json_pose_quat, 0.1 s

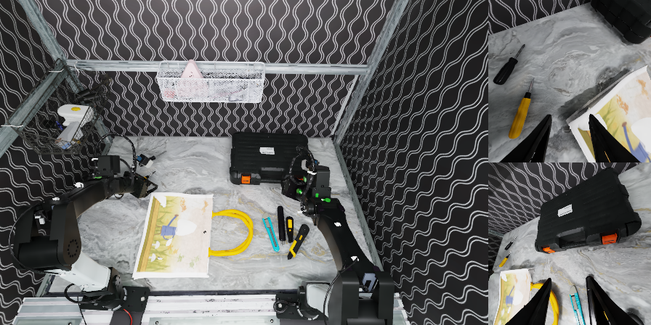R 356 -248 170, 72 30 -63, -2 -89 -45, 52. L 384 280 96, 57 -39 -72, -51 -86 7, 49. Camera -133 -84 893, 63 0 -78, 4 -100 3
{"right": {"position": [0.356, -0.248, 0.170], "rotation": [0.210, -0.897, 0.100, -0.375], "gripper": 0.052}, "left": {"position": [0.384, 0.280, 0.096], "rotation": [0.129, 0.898, -0.232, 0.352], "gripper": 0.049}}

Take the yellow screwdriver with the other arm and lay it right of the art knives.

{"right": {"rotation": [0.210, -0.897, 0.101, -0.375], "gripper": 0.050}, "left": {"position": [0.380, 0.319, 0.087], "rotation": [0.125, 0.897, -0.260, 0.336], "gripper": 0.050}}
